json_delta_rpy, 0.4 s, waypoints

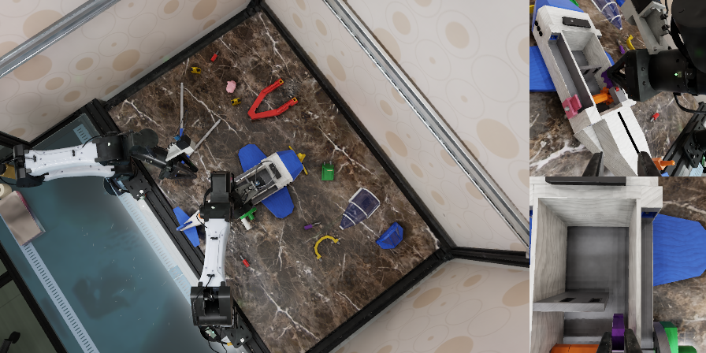R 291 -22 111, 48 -3 -87, -7 -100 0, 9. L 194 125 204, 47 -76 -45, -50 -65 57, 24. Camera 262 -157 1346, 9 12 -99, 81 -59 0

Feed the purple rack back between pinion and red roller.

{"right": {"position": {"x": -20.7, "y": -4.7, "z": 4.0}, "rotation": {"roll": 0.6, "pitch": 0.3, "yaw": 0.1}, "grip": 0.00}, "left": {"position": {"x": -0.3, "y": 0.3, "z": -0.4}, "rotation": {"roll": 0.2, "pitch": -0.1, "yaw": 0.2}, "grip": 0.25}}
